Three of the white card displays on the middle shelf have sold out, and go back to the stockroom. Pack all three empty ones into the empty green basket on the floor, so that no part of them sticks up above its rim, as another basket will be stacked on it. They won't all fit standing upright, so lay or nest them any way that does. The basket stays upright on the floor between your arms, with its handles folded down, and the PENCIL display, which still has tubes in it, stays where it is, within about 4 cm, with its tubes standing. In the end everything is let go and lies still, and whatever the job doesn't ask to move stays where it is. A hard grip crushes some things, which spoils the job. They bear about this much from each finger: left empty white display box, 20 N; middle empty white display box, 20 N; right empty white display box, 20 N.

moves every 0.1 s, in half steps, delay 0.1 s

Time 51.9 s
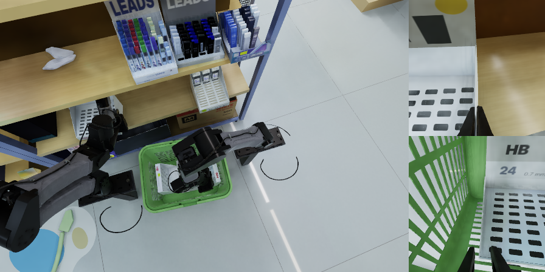C569 R507758291536593499477510597021 L413689351492544589600499510003

R494406486492482516500 L524530465483508507500
R501410485494480517500 L523524467484508505500
R511412483494476517500 L528520465484510505500
R516414481494472517500 L535516464481512506500
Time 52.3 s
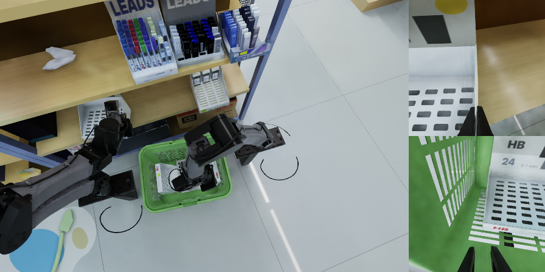C569 R509744290532595498470512595021 L421691348499548588600500501003

R523416480495472515515 L544512459479516507500
R524414478494470517514 L544512455473516509500
R526416479494470517521 L537510451468514511500
R531416482492470516515 L533512447464512514500
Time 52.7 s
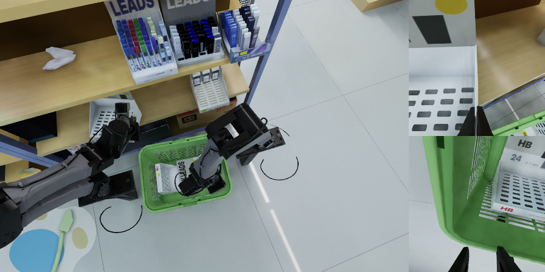C569 R514732287527596499457513589038 L432690343511554584599499487003

R533418483492470516522 L525510443461510516500
R535418484491472518515 L521516439455508518500
R535418484491470518522 L518510440458500517500
R534420485491472518515 L518506440462494515500
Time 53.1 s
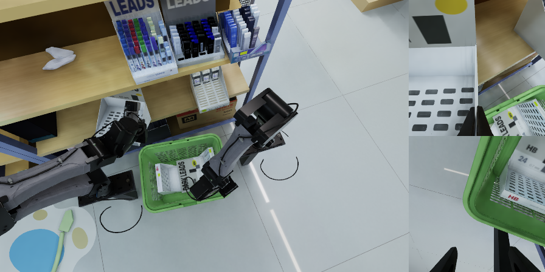C569 R521720284522598499443514581067 L442686338518563575598498478003

R531424486490472520522 L523514431469496518500
R532430489489474519515 L520524427475498523500
R520450492492482516508 L494530444483496525500
R515456492491484513500 L490534448486500529500
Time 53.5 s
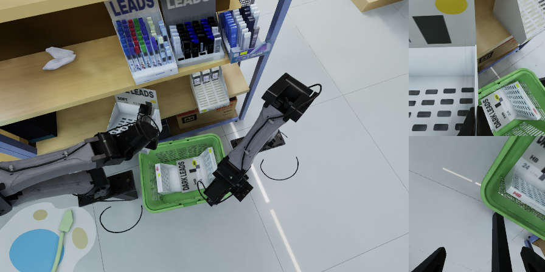C569 R528709282515599496431513571091 L454685329522573565596496472003

R514458489490484515500 L494530448490506530500
R506462487490486515500 L495526455492508530500
R506458483488486516500 L501528456491514527500
R503460484488488516500 L501534456490516529500
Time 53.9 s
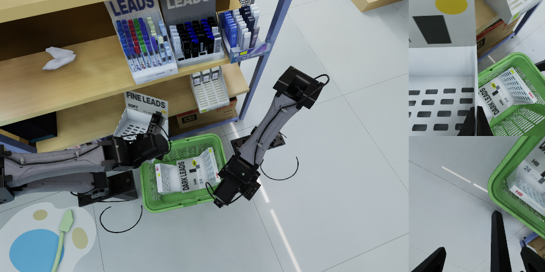C569 R532704282513599496426513566092 L460688321522577559594500465003

R500464482488490516500 L496530462493514528500
R497460479485490517500 L501538458489520528500
R498460477485490517500 L505546453487524527500
R499456475483490516500 L513556442483532530500
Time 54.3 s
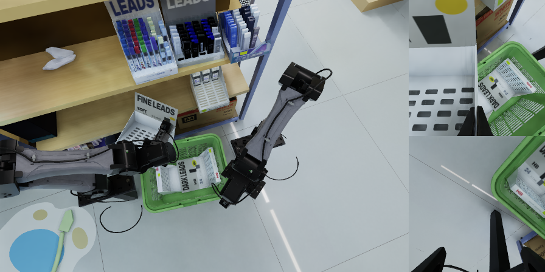C569 R535701282511599495422512561092 L465691316523580555590504456003

R498454472483490516500 L520560436481538529500
R494454471483492516500 L525556436481538524500
R493456470480492517500 L526554437482538523500
R491456469480494517500 L524554434483540521500
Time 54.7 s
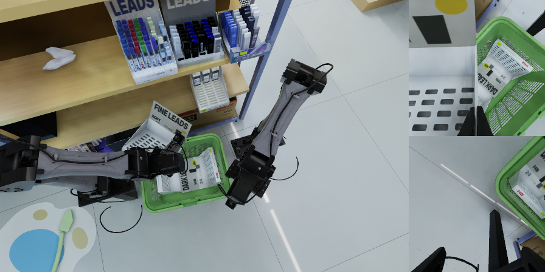C569 R537698282510599494418511556092 L471700306524587544580508441003

R491458469480494517500 L522556433484540519500
R486464469482496514500 L517560433485542517500
R484468470482500514500 L516562435485542517500
R482470469483500512500 L513566437486542515500
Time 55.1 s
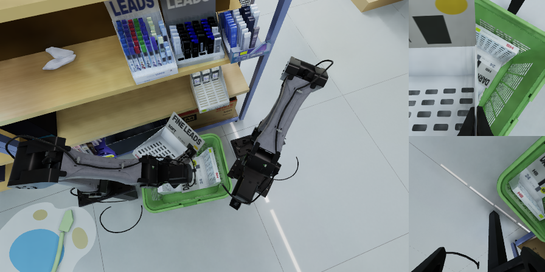C569 R539696282508599492416511553092 L478708296527591532566506426003

R482472469482500514500 L510570438486542515500
R480472468482500514500 L508576444487544514500
R480472468482500514500 L505584449487546514500
R484476470486502511500 L497590461487546514500
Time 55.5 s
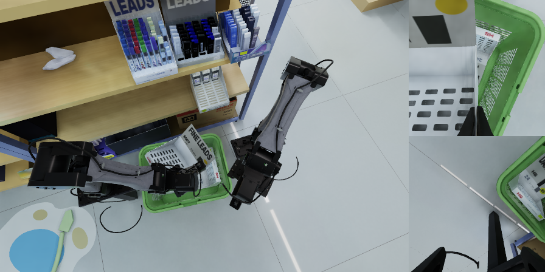C569 R538695281507599491415510552092 L484717288530593520551503414003

R487484476489502508500 L491596469487544514500
R492494485493502505500 L480600481489542513500
R494498490495502502500 L472602493489538513500
R495500493 L464600505491530513500
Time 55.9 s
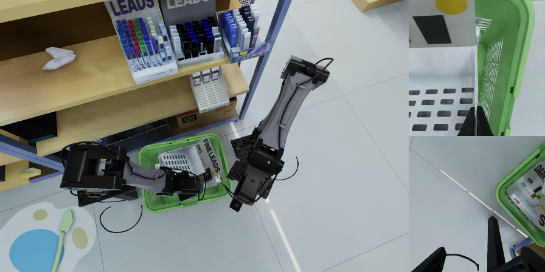C569 R537692279503599487415510552092 L488730283532594509532498405003

R497500496 L461596512493524514500
L460588509493516514500
L459580507496510513500
L463570502497508512500
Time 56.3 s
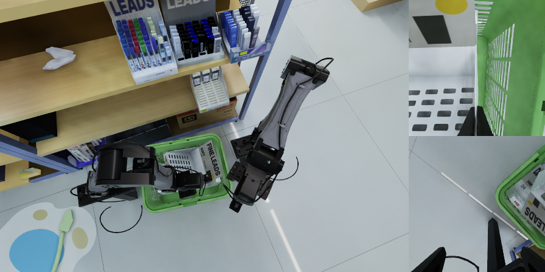C569 R537692278503599486415510552092 L487744285529595505523498403003

L467562499497506512500
L470554498495504511500
L471548499495502511500
L470536501497502512500
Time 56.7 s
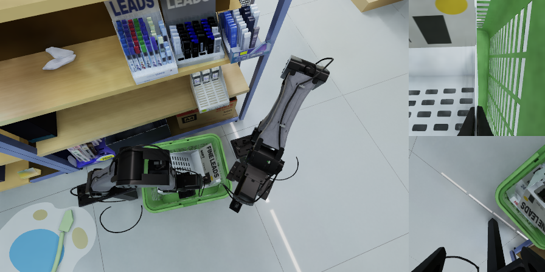C569 R537692278502599486415510552092 L486753285529596504521497402003

L466534501497502512500
L463534502496502513500
L460532500497502514500
L457532501497500516500
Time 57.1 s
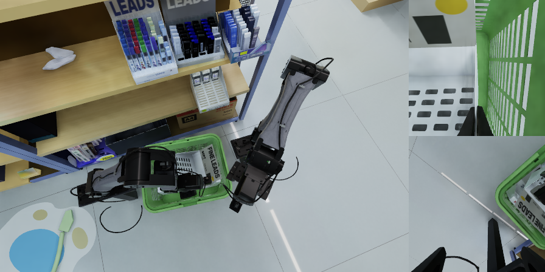C569 R537692278502599486415510552092 L487756285530595503521497402003

L457532501497500516500
L458532499497500516500
L453534499497500516500
L452532499497500516500
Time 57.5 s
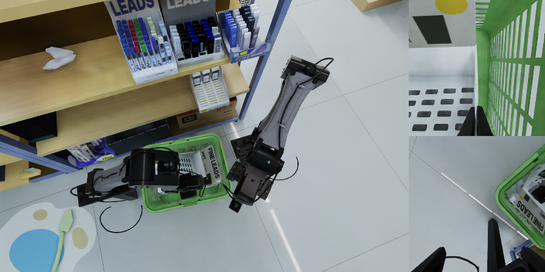C569 R536692278502599486415510552092 L487758285530595503521497402003

L453528499497500516500
L455522500497500516500
L458518499497500516500
L457518501497500516500
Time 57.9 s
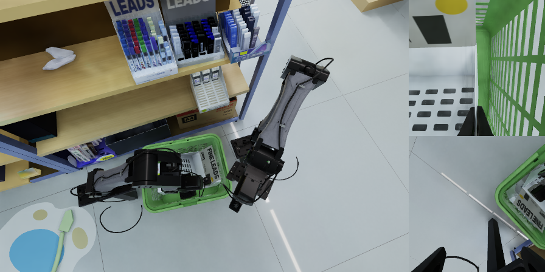C569 R536692278502599486415510552092 L487760285530595503521497402003

L455518500497500516500
L453518499496500518500
L455516500497500516500
L459514498497502516500
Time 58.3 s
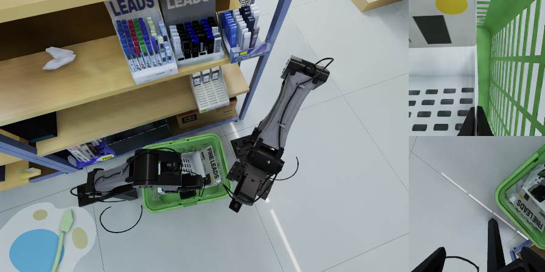C569 R536692278502599486415510552092 L486761285529596503521496402003

L463512498497502514500
L469508496499502511500
L477506498501500507500
L487502500
